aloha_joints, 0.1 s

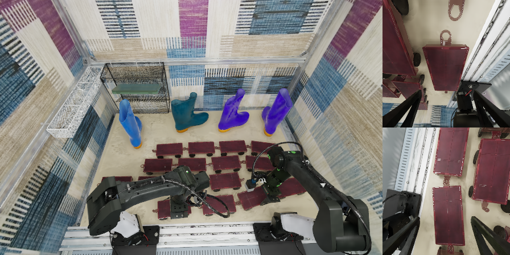R joints 1 71 46 -76 -26 -103, 136 -230 97, -20 42 -88, 97 21 -11, 92. L joints -65 87 61 -77 -5 17, 100 132 96, -2 23 -97, -99 -13 -1, 92. Camera -114 57 879, 63 0 -78, -2 -100 -2
[-1.132, 1.516, 1.067, -1.338, -0.090, 0.304, 1.00, 0.015, 1.237, 0.796, -1.324, -0.448, -1.792, 0.99]

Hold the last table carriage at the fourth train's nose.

[-1.129, 1.522, 1.067, -1.358, -0.090, 0.312, 1.00, 0.015, 1.237, 0.796, -1.324, -0.448, -1.792, 1.00]
